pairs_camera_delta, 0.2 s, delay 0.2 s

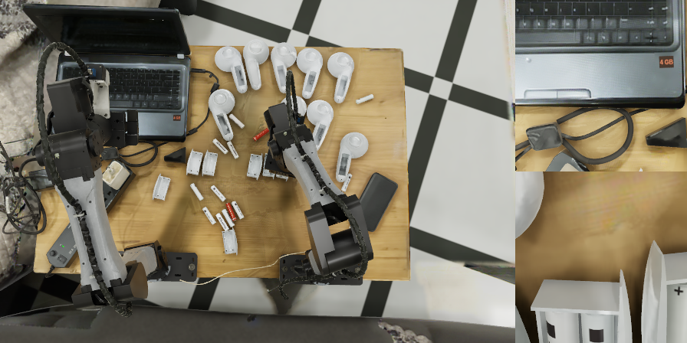R 71 -8 1256, 0 21 98, 97 23 -5, 17. L -289 -102 998, -1 -29 96, 100 3 2, 93. Camera 1263, 0 -20 -98

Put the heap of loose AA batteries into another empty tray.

R: position x=-9 y=-4 z=-33 rotation rx=+1.8 ry=-0.7 rz=-3.4 grip=-1 | L: position x=+0 y=+0 z=+0
